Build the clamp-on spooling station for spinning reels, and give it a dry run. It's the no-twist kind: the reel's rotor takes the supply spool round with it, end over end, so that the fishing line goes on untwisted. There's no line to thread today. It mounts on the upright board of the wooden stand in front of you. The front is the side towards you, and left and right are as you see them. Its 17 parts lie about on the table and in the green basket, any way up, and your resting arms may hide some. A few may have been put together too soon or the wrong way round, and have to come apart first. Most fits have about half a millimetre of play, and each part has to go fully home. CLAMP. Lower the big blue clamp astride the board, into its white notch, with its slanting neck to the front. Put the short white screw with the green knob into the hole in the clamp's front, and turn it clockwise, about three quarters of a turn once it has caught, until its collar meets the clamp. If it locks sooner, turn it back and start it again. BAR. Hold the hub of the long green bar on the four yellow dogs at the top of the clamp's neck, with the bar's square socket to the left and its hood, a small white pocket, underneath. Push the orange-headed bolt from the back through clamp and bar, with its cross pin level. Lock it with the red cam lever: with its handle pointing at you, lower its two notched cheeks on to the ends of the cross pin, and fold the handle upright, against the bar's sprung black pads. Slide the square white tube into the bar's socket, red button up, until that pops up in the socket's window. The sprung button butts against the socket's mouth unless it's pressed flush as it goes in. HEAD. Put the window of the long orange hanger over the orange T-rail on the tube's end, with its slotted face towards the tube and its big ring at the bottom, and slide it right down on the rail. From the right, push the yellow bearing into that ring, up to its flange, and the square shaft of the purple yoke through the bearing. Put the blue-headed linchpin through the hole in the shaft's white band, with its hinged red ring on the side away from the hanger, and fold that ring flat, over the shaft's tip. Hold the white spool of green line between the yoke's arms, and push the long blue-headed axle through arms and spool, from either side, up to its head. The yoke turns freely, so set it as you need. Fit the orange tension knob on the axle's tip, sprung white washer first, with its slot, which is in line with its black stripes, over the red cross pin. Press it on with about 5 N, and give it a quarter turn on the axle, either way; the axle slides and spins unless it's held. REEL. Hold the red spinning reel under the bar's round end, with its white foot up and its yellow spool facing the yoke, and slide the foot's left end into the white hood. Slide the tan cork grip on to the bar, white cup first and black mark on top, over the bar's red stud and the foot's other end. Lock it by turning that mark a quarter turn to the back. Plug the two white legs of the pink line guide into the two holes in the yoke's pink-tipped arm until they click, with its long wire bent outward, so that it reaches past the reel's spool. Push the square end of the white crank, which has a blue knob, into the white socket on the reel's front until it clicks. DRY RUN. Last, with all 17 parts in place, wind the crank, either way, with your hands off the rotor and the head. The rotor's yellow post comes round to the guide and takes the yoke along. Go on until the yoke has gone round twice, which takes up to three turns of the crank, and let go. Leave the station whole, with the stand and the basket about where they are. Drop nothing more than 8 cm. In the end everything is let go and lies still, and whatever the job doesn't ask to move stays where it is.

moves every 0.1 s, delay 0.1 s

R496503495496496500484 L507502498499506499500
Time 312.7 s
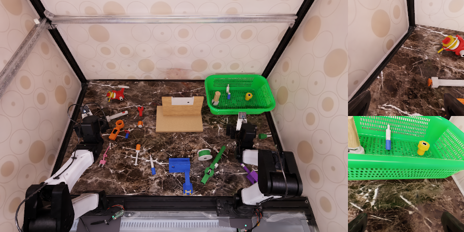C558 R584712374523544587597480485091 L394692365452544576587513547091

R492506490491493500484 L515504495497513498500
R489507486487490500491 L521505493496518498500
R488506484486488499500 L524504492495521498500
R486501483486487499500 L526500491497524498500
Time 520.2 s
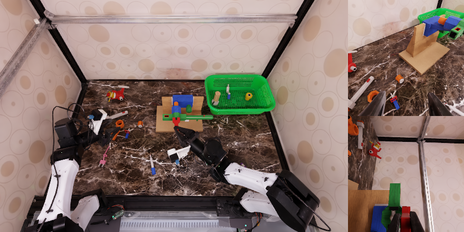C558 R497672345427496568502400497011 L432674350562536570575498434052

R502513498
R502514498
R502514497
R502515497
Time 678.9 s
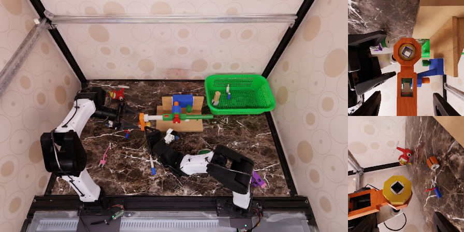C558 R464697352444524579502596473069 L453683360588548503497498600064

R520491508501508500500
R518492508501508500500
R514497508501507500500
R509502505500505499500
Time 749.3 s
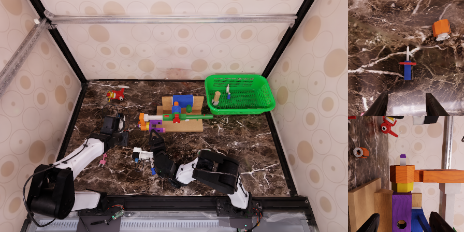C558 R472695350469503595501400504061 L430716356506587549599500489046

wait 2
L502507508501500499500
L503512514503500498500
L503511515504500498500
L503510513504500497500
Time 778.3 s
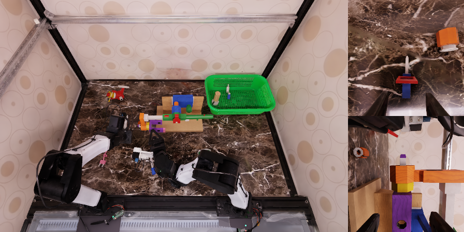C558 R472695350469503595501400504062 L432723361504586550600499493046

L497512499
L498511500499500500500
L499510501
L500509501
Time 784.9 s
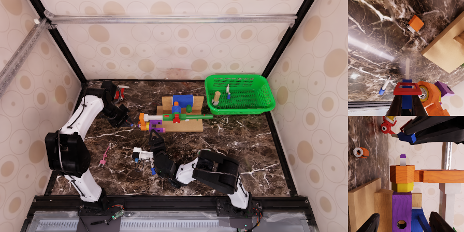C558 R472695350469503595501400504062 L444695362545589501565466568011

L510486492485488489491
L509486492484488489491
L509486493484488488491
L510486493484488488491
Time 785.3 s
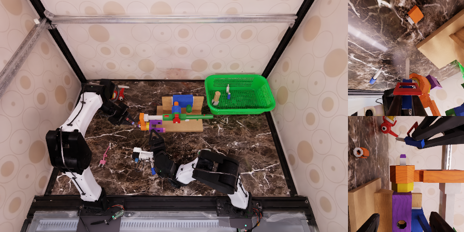C558 R472695350469503595501400504062 L446691362553585498554468578011

L510486493484488489491
L510485493485488489491
L510485493485489489491
L509486493485489489491
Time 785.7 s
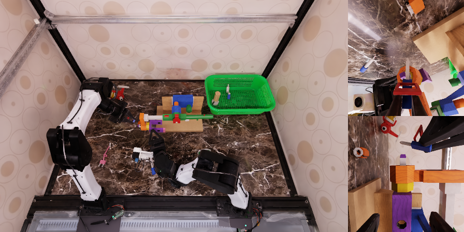C558 R472695350469503595501400504062 L447688362561579496543471586011

L509487494486490490491
L509487494486490490491
L509487494486490490491
L508487495486491490491
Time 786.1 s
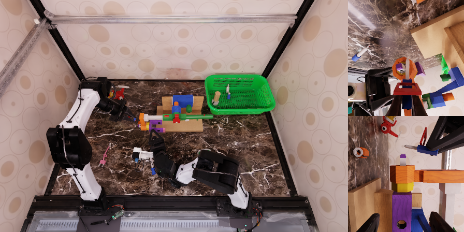C558 R472695350469503595501400504062 L449686363567574495533476591011

L508488495487491490491
L508488495487491491491
L508488494487492491491
L508488494487492491491
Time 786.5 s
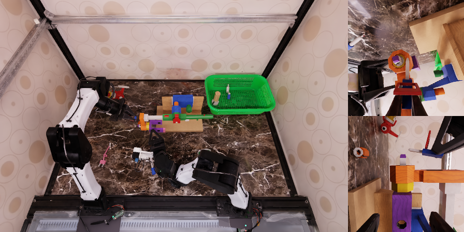C558 R472695350469503595501400504062 L450683363573568495525481595011

L508488494487492491491
L508488494487491491491
L508488494487491491491
L507489494488491491491
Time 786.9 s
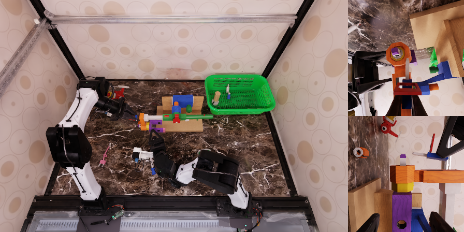C558 R472695350469503595501400504062 L451681363577564495517486598011

L507490494488492491491
L507492493489492491491
L507490494489493491491
L507490493490493491491
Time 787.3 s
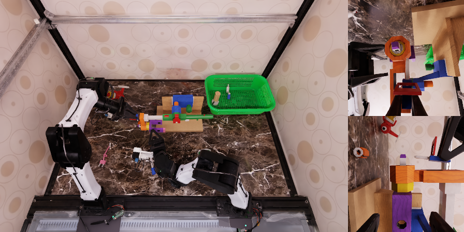C558 R472695350469503595501400504062 L452680364581559496510493599011

L507487495491493491491
L507488494491493491491
L506489494493494492491
L505490493494495493491
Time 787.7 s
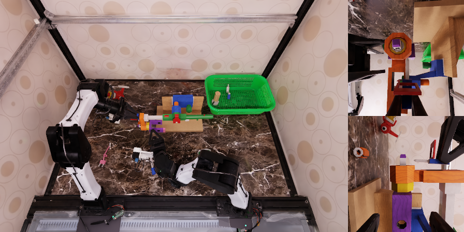C558 R472695350469503595501400504062 L453681364584554497504499600011

L504492492495496494491
L503494491496497496491
L503495491496498497491
L503496491496499497491
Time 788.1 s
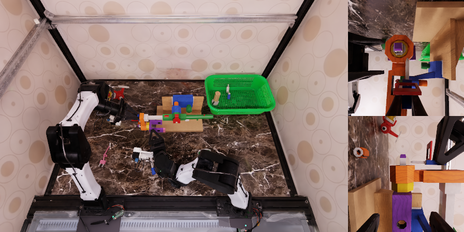C558 R472695350469503595501400504062 L454682364585552498501502600011

L503497491496499497491
L503498490496499497491
L503497491496499498491
L503493492497499498491
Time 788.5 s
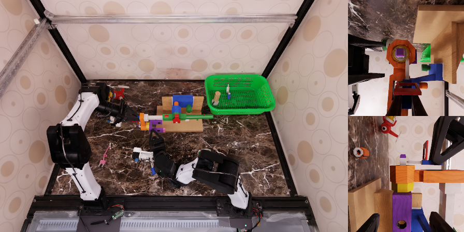C558 R472695350469503595501400504062 L454684363585552497501504600011

L503492493497499497491
L503491492497499497491
L503491492497499497491
L503492492497499498491
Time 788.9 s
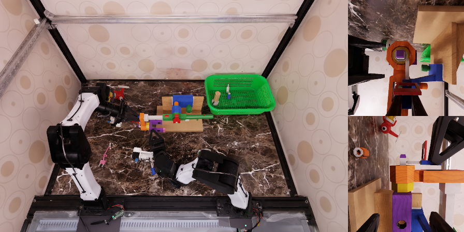C558 R472695350469503595501400504062 L454684363585552497501504600011

L503492494
L502495495
L502498497
L501501498
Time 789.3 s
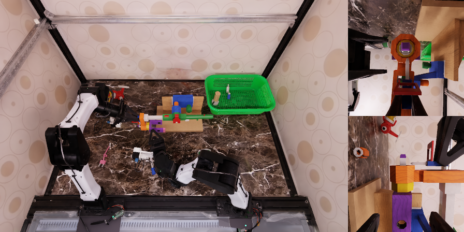C558 R472695350469503595501400504062 L454682362586550497500505600011

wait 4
L499503500501501501491
L498506501501501502491
L498508500501501503491
L498509500501501503491
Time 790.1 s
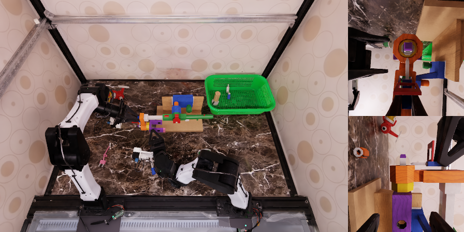C558 R472695350469503595501400504062 L454682361586550497500506600011

L498507501
L499504502501501501491
L499504503
L499504503
L499504503
L499504503
L499504503
L499504503
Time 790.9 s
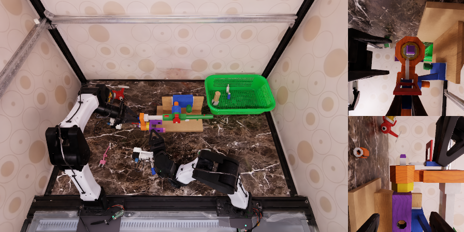C558 R472695350469503595501400504062 L454683361586550496500507600011

L499503503
L499503503
L499503503
L499502501
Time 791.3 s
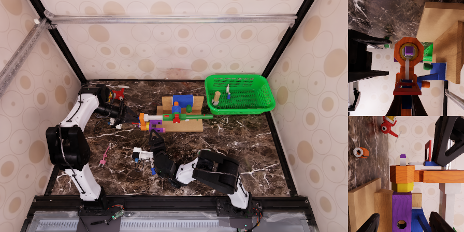C558 R472695350469503595501400504062 L454683361586550496501507600011

hold
hold
hold
hold
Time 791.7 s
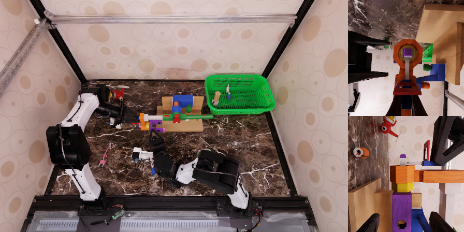C558 R472695350469503595501400504062 L454684361586551496501506600011

L500501501501499501491
L500502501
L500503501
L500503499
L500504498
L500505497
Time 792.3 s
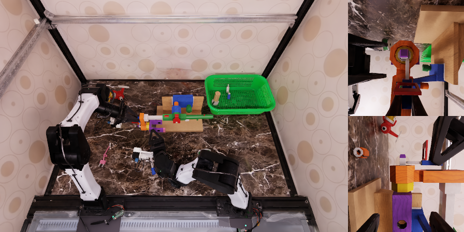C558 R472695350469503595501400504062 L454684362586552497501504600011

L500504497
L499504497
L499503497
L499503497
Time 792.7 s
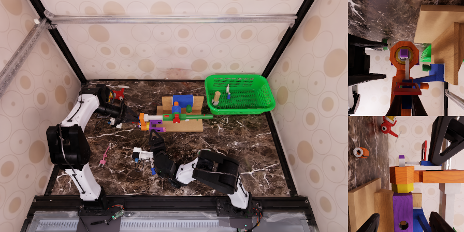C558 R472695350469503595501400504062 L454684362586551497501504600011

L500503497
L499503497
L499503497
L500500500500500500491
L500500500
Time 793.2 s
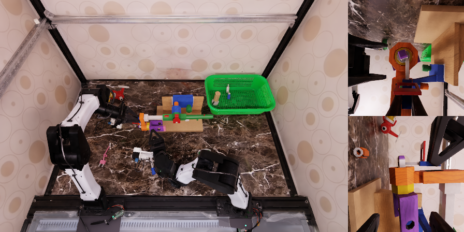C558 R472695350469503595501400504062 L454685362586550497500505600011

hold
hold
L499500502494500499491
L499500505487500498491
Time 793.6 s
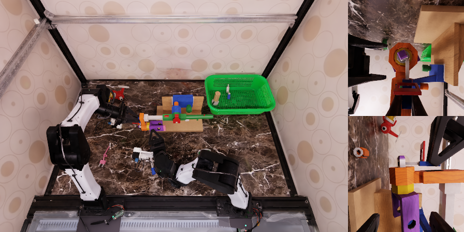C558 R472695350469503595501400504062 L454685362586551497500505600011

L500500505487500498491
L500501505484500497491
L500499503482499496491
L500496503486499496491
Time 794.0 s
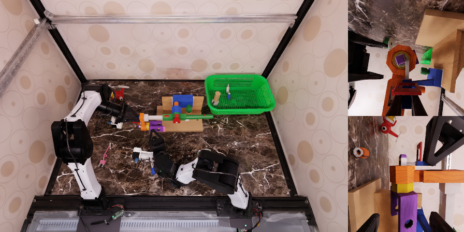C558 R472695350469503595501400504062 L454686364586550491500516599011

L499497503483499496491
L500496503482496495491
L500495504486496495491
L501495498489497495491
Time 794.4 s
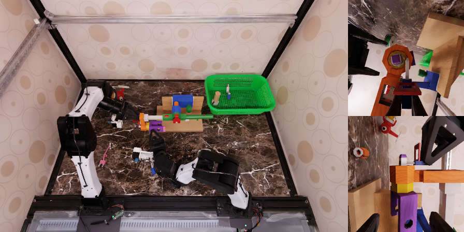C558 R472695350469503595501400504062 L454687367586549486500528596011

L501492497491497495491
L501492498493497495491
L501492499493497495491
L502492499493497495491
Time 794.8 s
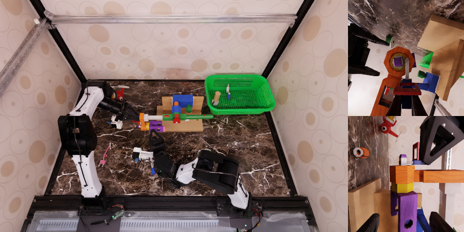C558 R472695350469503595501400504062 L454688366586548485499531595011

L502493499493498496491
L501495496493499497491
L501496494493499498491
L500496492493500499491
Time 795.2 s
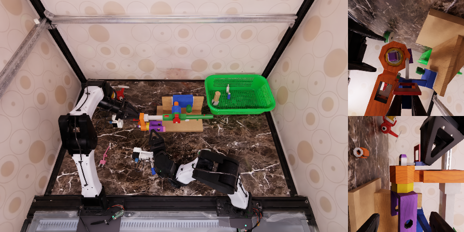C558 R472695350469503595501400504062 L454687368588545487498531595011

L500496491493500500491
L501497491494501500491
L500497491493501500491
L500497491493500500491
L500497491494501500491
L500497491493500500491
L500497491494500500491
L500497491493501500491
L500497491493501500491
L500497491493500500491
L500497491493501500491
L500497490493501500491
L500497491493500500491
L500497491493500500491
L500497491493500500491
L500497491493500500491
L500494494494501501491
L500492498494501502491
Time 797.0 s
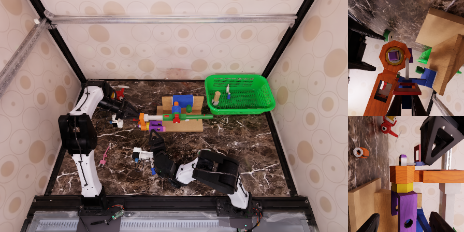C558 R472695350469503595501400504062 L454687368589544487498531595011

L501495502495502504491
L503500503495503506491
L503502494490500505491
L503502488489500504491
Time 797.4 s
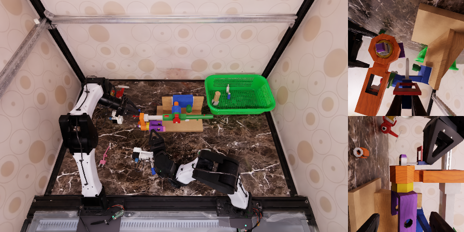C558 R472695350469503595501400504062 L454685373587547489497527596011

L502501485489500503491
L501500486490500503491
L501500486491501502491
L501500486491501502491
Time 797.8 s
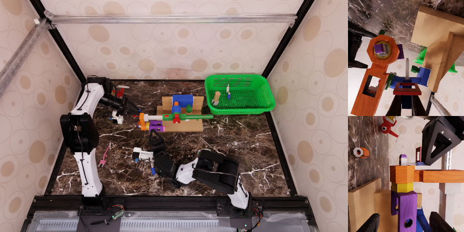C558 R472695350469503595501400504062 L454686373587548489496529596011

L501499486492501502491
L501499486492501502491
L501497488493500501491
L501496489493500501491
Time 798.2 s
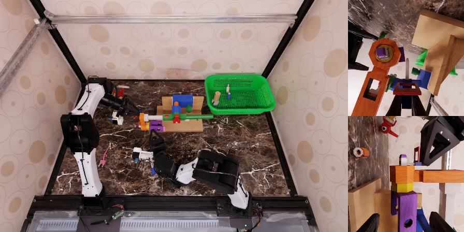C558 R472695350469503595501400504062 L454687372586549487497531595011

L500494490494500500491
L500493491495500500491
L500493491495500500491
L500493491495500500491
L500493491495500500491
L500493491495500500491
L500494491495500499491
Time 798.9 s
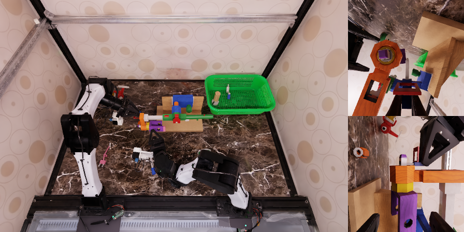C558 R472695350469503595501400504062 L454687371586549487496532595011

L500495491495500499491
L500496492494500500491
L500497492494500500491
L500497492494500500491
L500497492494500500491
L500497492494500500491
L500497492494500500491
L500497492494500500491
L500497492494500499491
L500497492494500500491
R500508490495503497500 L499495491500501499491
R500515481490506494500 L497493491507501499491
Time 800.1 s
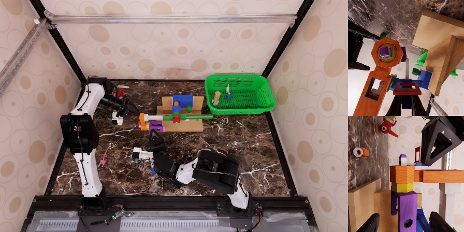C558 R472695350469504595501400504062 L454686371586549487496531595011

R496514474487506494500 L497491487510501499491
R492504470486504496500 L498491487514501499491
R494494478486502500500 L498495489516501499491
R499492487484502500500 L497500492517501500491
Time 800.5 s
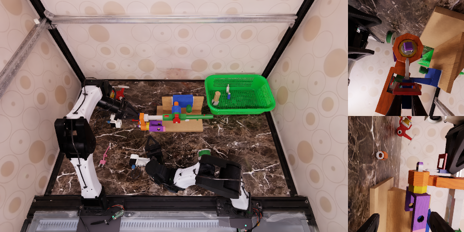C558 R468700342470517594495401516062 L454682363586549487498530595011

R508492501483503500500 L498502497519500500491
R513492510483502501500 L499502502521500500491
R512496509487501500500 L499504511520500500491
R512495512489502501500 L499507519519500500491
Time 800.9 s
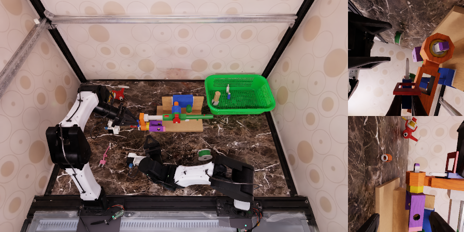C558 R470696342471531591497405531062 L454678354586549488498527596011

R507494509491501501500 L499510524517500500491
R504489510493501503500 L499512523516500500491
R504484510495501504500 L499511523516500500491
R503485507496501504500 L499511523515500500491
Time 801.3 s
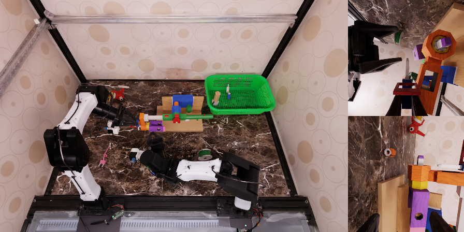C558 R472696345473537589497408538062 L454678354586550489498525597011

R503486506497501504500 L499509522515500500491
R503487506497501503500 L499507521514500500491
R505486508497502504500 L499506519512500500491
R505485508497502504500 L499505517511500500491
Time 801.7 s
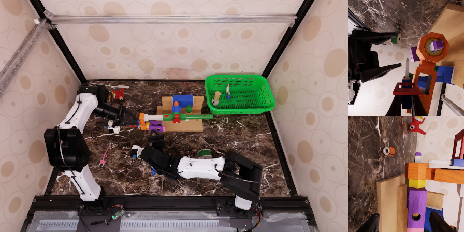C558 R473695347473540587498409541062 L454680356586550491498521598011

R504484507497502504500 L499504514509500500491
R502485505498501504500 L499503511507500500491
R501487503499501503500 L499503507504500500491
R501489502 L499502504
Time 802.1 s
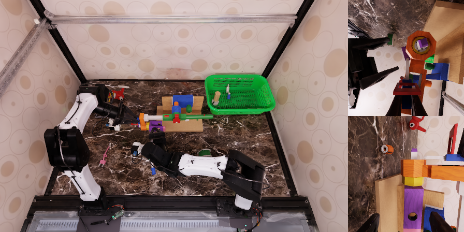C558 R474694349473542587500410544062 L454680359586551495498514599011

R501488502 L500502502
R501488502500501503500
R501487502500501503500
R500488502500501503500
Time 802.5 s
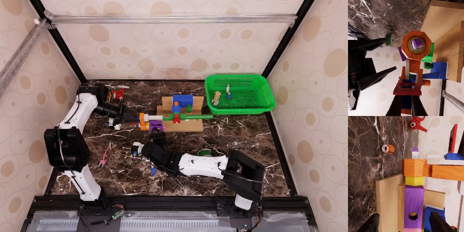C558 R474694349473543586500411545062 L454680359586551496498512599011

R500492501
R500497500
R501502500
R501502500
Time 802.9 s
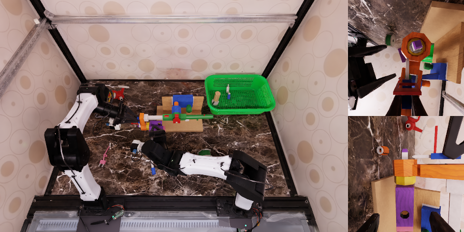C558 R474691349473542587503410544062 L454681360586551495498512599011

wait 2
R497503505501499500500
R493504510
R491506514
R489508515
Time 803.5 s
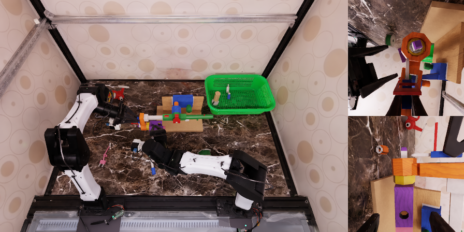C558 R474691351473542587504411545062 L454681360586551495498512599011

R490511511
R491513509
R492512508
R492511509
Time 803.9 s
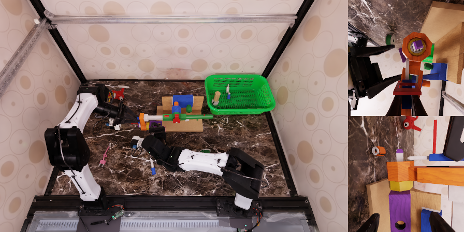C558 R473691354473542587504411545062 L454681359586551495498513599011

R493510507
R494511507500499498500
R494512508
R495513509500500498500
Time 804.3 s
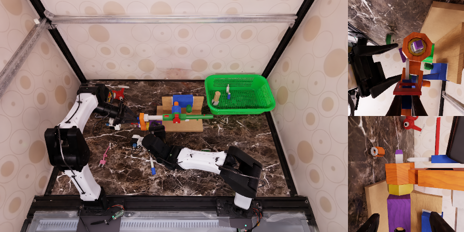C558 R472692356473542587504411545062 L454681359586551495498513599011

R495513507
R495511503
R494509502
R494508502
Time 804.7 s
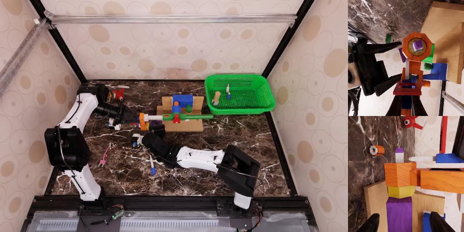C558 R472693357474542587504411545062 L454681359586551495498513599011

R494508502
R495509501
R496508501
R498505500
R498502500
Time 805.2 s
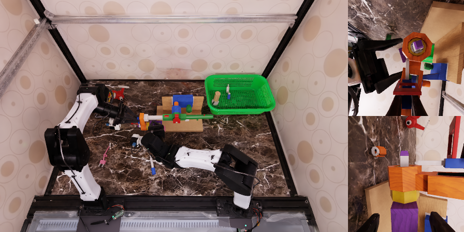C558 R471695358474543587503411545062 L454681359586551495498513599011

hold
hold
hold
R500501499499500500495
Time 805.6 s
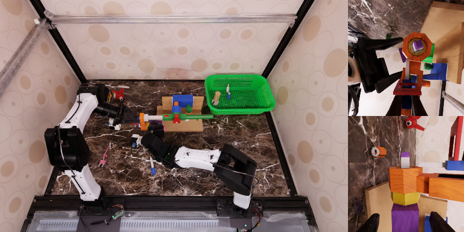C558 R471695358473542587503410544062 L454681359586551495498513599011

R500500499499500500495
R500500500499500500492
R501500500499500500492
R501501499499501499492
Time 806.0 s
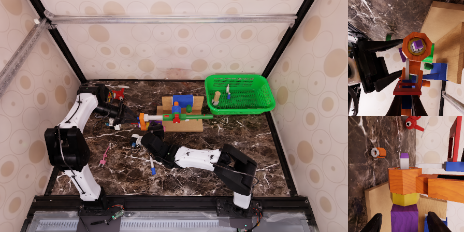C558 R471695358473542587503411545053 L454681359586551495498513599011

R501502499499501499492
R502501500500501499492
R503502500500501500492
R502502500500501500492
